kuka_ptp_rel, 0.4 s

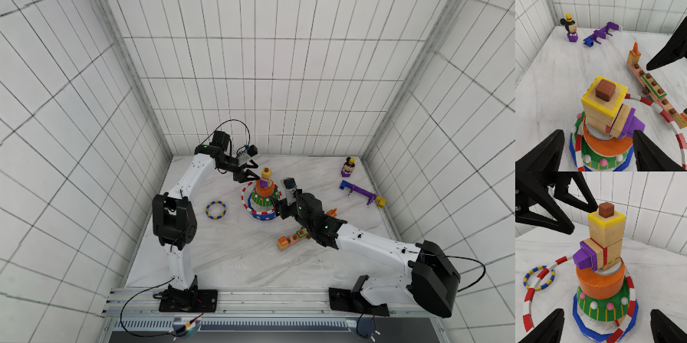R joints 53 77 46 11 17 6, 321 -26 227, 82 47 -33, 49 -87 -1, 73. L joints -13 112 105 -54 54 55, 409 66 258, 10 -85 -51, -99 -11 -1, 57. Camera -129 61 893, 65 0 -76, 0 -100 0

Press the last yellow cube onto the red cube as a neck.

R: GRIP(72.9)
L: PTP_REL {A1 -0.98, A2 0.85, A3 0.34, A4 1.55, A5 -0.50, A6 -1.50}
L: GRIP(55.9)
